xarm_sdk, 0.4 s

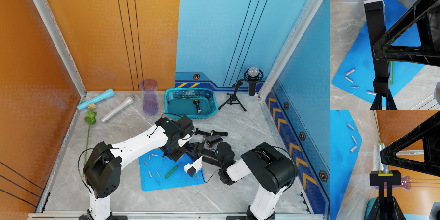R 296 -37 110, 43 90 -10, 8 7 99, 16. L 253 14 118, 10 -11 -99, -72 -69 0, 7. Camera -132 55 900, 64 0 -77, 0 -100 1
right.set_servo_cartesian([296.5, -37.0, 109.6, 95.8, -2.2, 153.9])
right.set_gripper_position(148)
left.set_servo_cartesian([252.7, 13.5, 117.8, 179.8, -8.4, -46.2])
left.set_gripper_position(61)

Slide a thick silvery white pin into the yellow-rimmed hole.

right.set_servo_cartesian([299.8, -40.2, 109.7, 95.6, -1.7, 153.2])
right.set_gripper_position(0)
left.set_servo_cartesian([252.8, 13.6, 117.9, 179.8, -8.4, -46.1])
left.set_gripper_position(196)
